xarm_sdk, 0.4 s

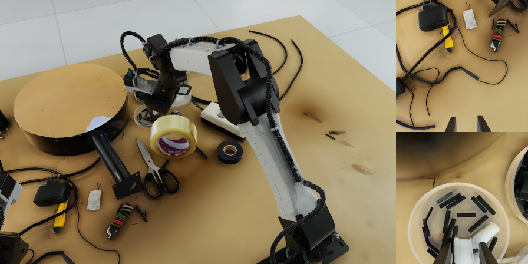R 532 -212 26, 26 24 -93, 68 -73 0, 27. L 199 157 185, 41 -29 -86, -57 -82 1, 20. Camera -115 3 691, 58 -32 -75, -48 -88 1
right.set_servo_cartesian([531.9, -212.0, 25.7, 179.8, -21.1, 43.3])
right.set_gripper_position(243)
left.set_servo_cartesian([199.1, 157.2, 185.1, 179.6, -30.5, -34.7])
left.set_gripper_position(184)

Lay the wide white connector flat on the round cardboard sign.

right.set_servo_cartesian([528.7, -211.3, 22.0, 180.2, -20.7, 43.1])
right.set_gripper_position(246)
left.set_servo_cartesian([199.1, 157.2, 185.1, 179.7, -30.5, -34.8])
left.set_gripper_position(188)
